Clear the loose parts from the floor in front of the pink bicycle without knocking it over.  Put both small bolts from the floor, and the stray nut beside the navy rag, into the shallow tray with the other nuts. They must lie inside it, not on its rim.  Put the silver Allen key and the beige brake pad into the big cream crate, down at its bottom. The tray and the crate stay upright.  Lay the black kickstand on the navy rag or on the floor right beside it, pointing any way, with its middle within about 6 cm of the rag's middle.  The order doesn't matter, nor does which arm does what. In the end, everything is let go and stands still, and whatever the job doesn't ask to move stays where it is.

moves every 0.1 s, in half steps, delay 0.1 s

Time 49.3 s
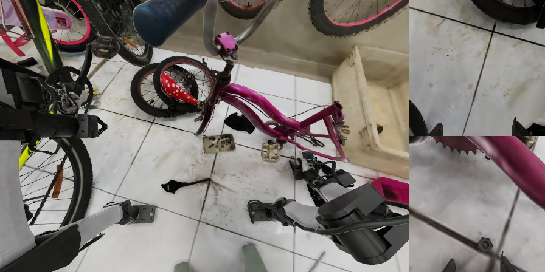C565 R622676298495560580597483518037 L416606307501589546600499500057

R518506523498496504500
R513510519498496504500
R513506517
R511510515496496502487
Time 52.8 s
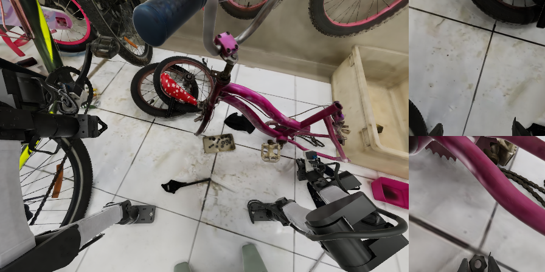C565 R625670297504557582595473514015 L416606307501589546600499500057

hold
hold
R485488493498498500490
R471476488496496498490
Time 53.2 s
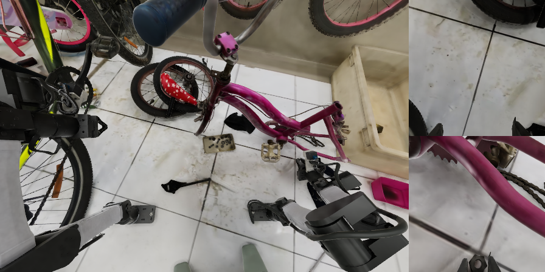C565 R624670297503557582596475514015 L416606307501589546600499500057

R459456491494492494490
R454446497493488490490
R459434511493486488490
R471420522493486484490
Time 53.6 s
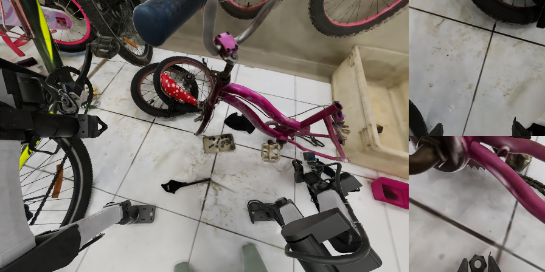C565 R615665294497560580596479518015 L416606307501589546600499500057

R480412529495490482490
R480414531493492484490
R478416532491494489490
R480416533491496489490
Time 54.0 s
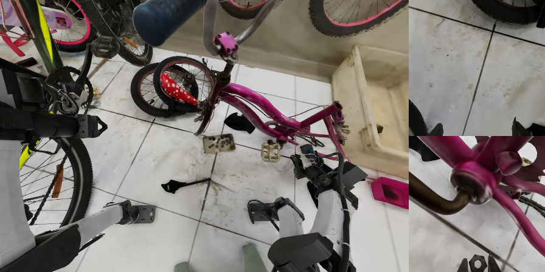C565 R607653297493563578593476528015 L416606307501589546600499500057

R480414535493496488490
R478416536493496488490
R474418534493498490490
R472420534491498491490
